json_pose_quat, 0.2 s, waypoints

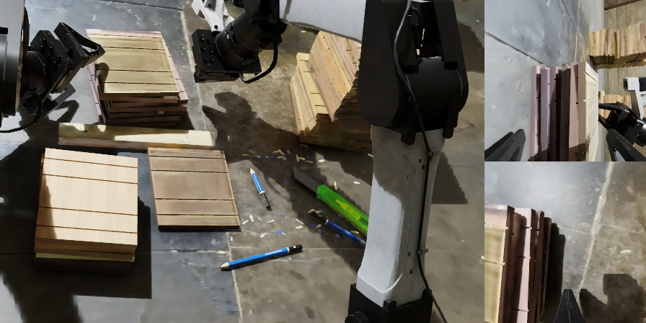R 482 -120 55, 35 21 -91, 18 -97 -16, 0. L 475 62 63, 52 -77 -37, 4 -41 91, 80. Camera -252 200 738, 59 -37 -72, -23 -93 28
{"right": {"position": [0.482, -0.120, 0.055], "rotation": [0.094, -0.975, -0.072, -0.186], "gripper": 0.000}, "left": {"position": [0.475, 0.062, 0.063], "rotation": [0.518, 0.811, 0.164, 0.215], "gripper": 0.080}}

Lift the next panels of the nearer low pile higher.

{"right": {"position": [0.492, -0.104, 0.055], "rotation": [0.105, -0.969, -0.068, -0.213]}, "left": {"position": [0.473, 0.059, 0.062], "rotation": [0.548, 0.800, 0.153, 0.189], "gripper": 0.081}}
